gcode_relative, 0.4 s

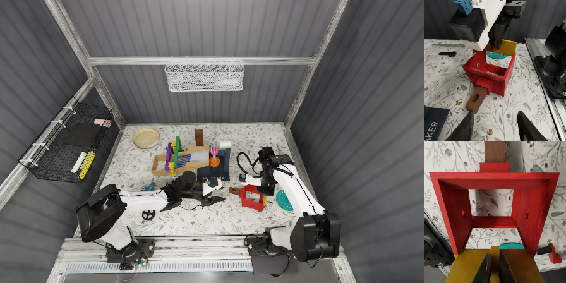R 202 -284 128, 0 1 -100, 96 -29 0, 10. L 188 -95 140, 8 -94 -34, -100 -8 -1, 47. Camera -119 -55 894, 63 0 -78, -1 -100 -1

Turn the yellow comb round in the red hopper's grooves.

T1 G91 G1 X0.3 Y-0.1 Z13.3 A0.0 B0.0 C0.0 S4.1
T2 G91 G1 X0.0 Y0.0 Z0.0 A0.0 B0.0 C0.0 S46.4
